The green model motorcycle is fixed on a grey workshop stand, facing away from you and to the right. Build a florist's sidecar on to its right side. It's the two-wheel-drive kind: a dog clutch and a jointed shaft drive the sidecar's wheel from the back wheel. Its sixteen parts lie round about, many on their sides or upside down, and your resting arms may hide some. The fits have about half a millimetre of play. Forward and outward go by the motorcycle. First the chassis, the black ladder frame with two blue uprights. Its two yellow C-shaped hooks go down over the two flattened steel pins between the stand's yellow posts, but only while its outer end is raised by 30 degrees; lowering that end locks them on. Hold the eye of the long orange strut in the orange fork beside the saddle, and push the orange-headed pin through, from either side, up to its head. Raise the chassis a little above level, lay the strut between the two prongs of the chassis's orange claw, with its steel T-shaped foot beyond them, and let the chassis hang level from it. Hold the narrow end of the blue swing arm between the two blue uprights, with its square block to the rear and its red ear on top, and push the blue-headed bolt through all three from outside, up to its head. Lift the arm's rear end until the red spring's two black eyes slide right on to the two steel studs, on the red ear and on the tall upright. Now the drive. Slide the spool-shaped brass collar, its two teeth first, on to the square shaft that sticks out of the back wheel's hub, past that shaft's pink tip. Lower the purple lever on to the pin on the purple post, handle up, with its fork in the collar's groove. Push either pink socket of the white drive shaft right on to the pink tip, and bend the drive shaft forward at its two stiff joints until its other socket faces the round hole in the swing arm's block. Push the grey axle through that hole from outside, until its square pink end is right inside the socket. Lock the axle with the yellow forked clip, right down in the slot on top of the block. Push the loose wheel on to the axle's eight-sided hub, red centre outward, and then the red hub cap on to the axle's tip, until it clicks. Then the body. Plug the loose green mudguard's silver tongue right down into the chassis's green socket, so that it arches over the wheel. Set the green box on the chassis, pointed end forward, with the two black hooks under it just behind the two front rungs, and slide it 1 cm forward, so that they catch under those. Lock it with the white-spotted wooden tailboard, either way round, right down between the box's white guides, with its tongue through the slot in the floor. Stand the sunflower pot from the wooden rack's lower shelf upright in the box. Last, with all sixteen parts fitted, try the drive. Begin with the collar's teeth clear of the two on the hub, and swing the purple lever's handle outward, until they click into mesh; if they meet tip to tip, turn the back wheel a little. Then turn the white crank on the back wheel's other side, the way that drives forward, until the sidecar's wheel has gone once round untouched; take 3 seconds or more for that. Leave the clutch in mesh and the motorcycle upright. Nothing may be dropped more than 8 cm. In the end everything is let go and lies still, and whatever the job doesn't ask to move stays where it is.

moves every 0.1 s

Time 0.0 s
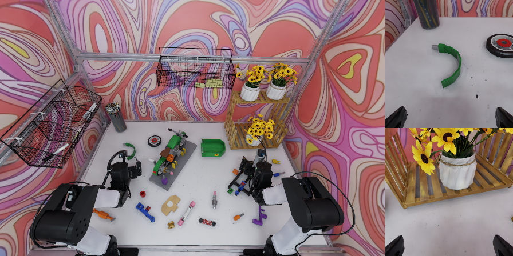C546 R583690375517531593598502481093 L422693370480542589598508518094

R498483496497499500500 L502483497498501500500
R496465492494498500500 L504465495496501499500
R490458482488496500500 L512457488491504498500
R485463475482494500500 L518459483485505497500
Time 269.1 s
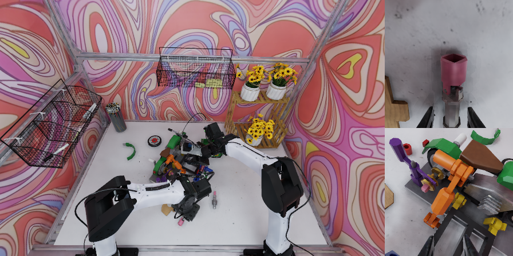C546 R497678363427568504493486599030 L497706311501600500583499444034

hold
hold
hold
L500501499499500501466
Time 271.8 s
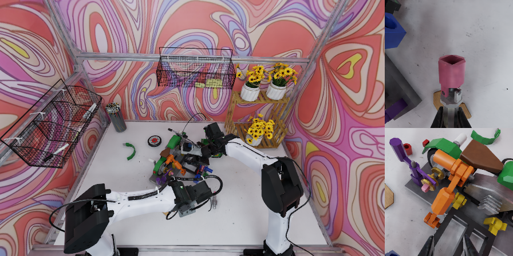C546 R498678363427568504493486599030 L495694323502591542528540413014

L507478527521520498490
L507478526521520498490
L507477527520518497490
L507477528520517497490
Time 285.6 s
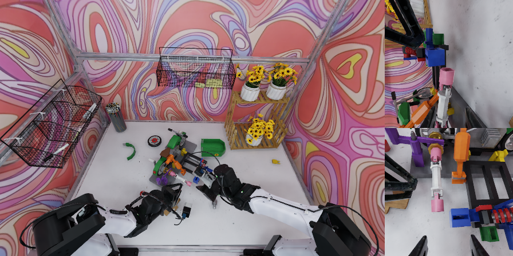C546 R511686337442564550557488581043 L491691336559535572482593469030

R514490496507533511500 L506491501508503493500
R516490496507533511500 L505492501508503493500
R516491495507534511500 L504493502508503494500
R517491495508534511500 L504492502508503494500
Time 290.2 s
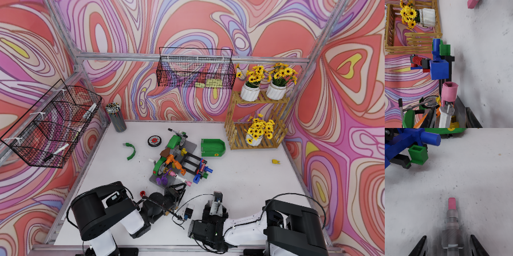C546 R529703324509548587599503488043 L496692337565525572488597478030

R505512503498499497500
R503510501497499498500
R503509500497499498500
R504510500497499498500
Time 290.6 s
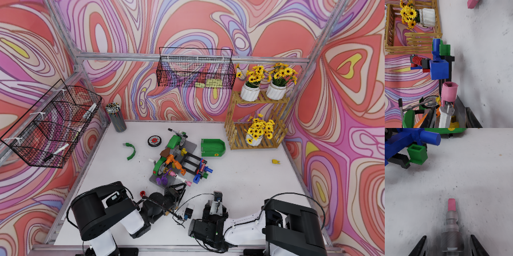C546 R529704324509548587599502488043 L495692337565525572488597478030

R504510500497499498500
R503509499497500498500
R502507499
R500503499
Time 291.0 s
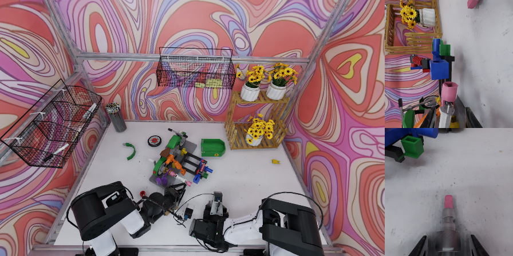C546 R530706324510550586599500488044 L495692337565525572488597478030

hold
hold
hold
R500499500501500500460
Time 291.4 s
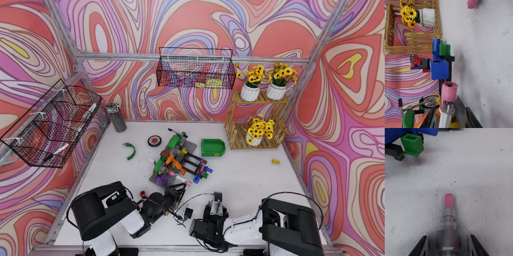C546 R530707324510550586599500489034 L495692337565525572488597478030

R500499500501500500460
R500499500501500500477
R500499500501500500477
R500499500501500500477
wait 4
R501489501
R501479501
R501474503501496500490
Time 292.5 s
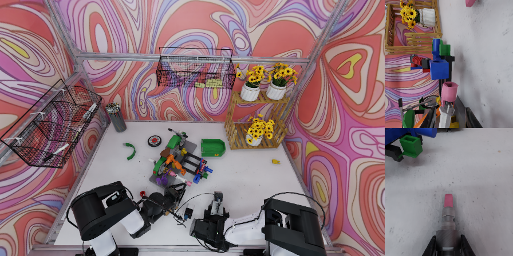C546 R530705324510551586599499489023 L495692337565525572488597478030

R498472505502491500490
R498479506502486498490
R498488505502483495490
R494492505502480495490
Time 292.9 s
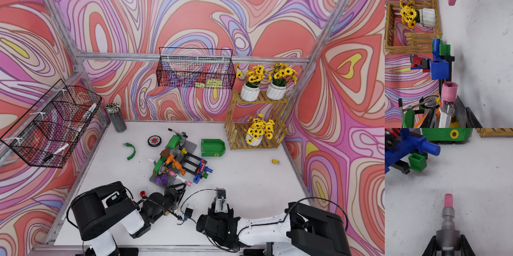C546 R533700325503549587600496499023 L495692337565525572488597478030

R488491505502479497490
R486488506503479499490
R483486507503478500490
R482486507503478500490
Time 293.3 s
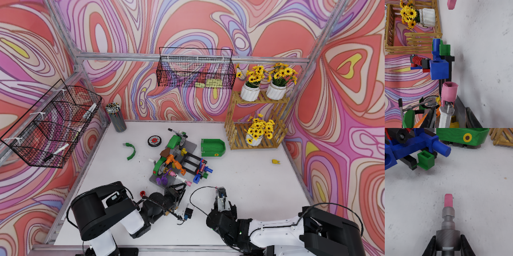C546 R534699327491549587598489516023 L495692337565525572488597478030

R482486506503478501490
R481486505504478501490
R481485505504478502490
R479484504504477502490
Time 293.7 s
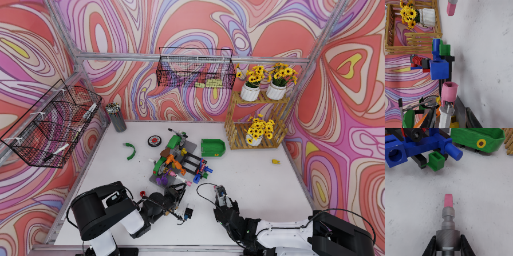C546 R534699328480550585594485531023 L495692337565525572488597478030

R477483503504475502490
R477483503505475502490
R479484502505476503490
R479484502505477503490
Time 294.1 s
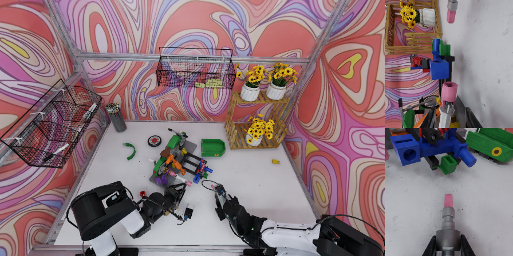C546 R533699330468551580587482546023 L495692337565525572488597478030

R479482501506478504490
R479481502506478504490
R480481502506478504490
R481481502506479504490
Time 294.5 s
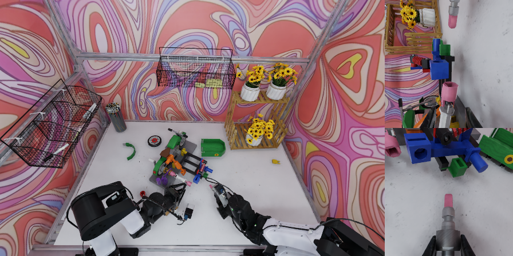C546 R532699331459553574579480558024 L495692337565525572488597478030

R480480501507479504490
R479479501507479505490
R479477502508479505490
R479476503508480505490
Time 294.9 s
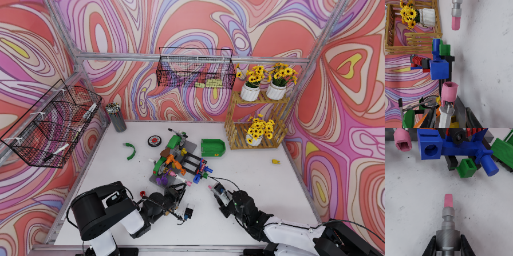C546 R532700331451554568570478568024 L495692337565525572488597478030

R479476504508480505490
R478475504508480505490
R479476505508481505490
R479476504508481505490
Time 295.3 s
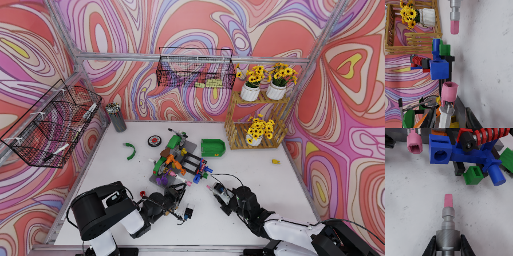C546 R531699332444554563562477575024 L495692337565525572488597478030

R480478504507481504490
R480477504508482504490
R479477505508482504490
R479478506507485505490
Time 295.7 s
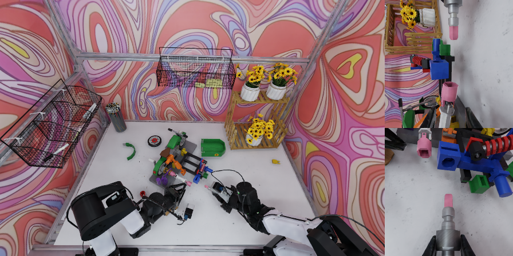C546 R529698334438554557553475581024 L495692337565525572488597478030

R480479508506488505490
R480479509506491506490
R482479508506493506490
R485479506506494506490
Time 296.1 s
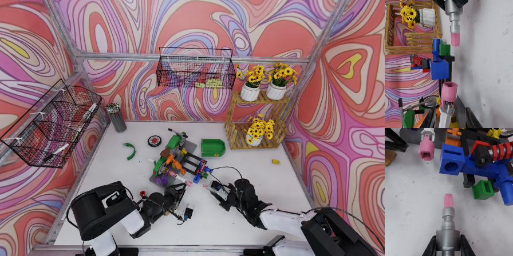C546 R527699335437555554550475583024 L495692337565525572488597478030

R486477505507494507490
R487477506507494507490
R486477505507494507490
R486477505507494507490
R488479505506495506490
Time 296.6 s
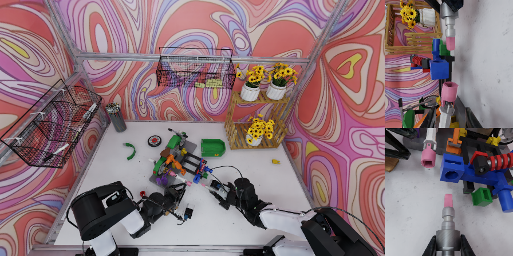C546 R526696336434552554548475584024 L495692337565525572488597478030

R492484504505496504490
R495491501503498503490
R498496500
hold
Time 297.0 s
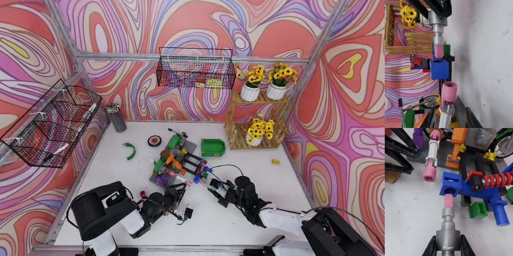C546 R523693337430548554546473584024 L495692337565525572488597478030

hold
R502502499
R502502499
R502502499
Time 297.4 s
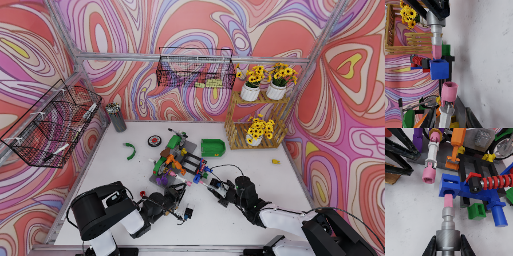C546 R523693337430547554546473584024 L495692337565525572488597478030

R502503498
R501503498
R502504498
R502504499
R502504499
R502504499
R502504499
R501503499
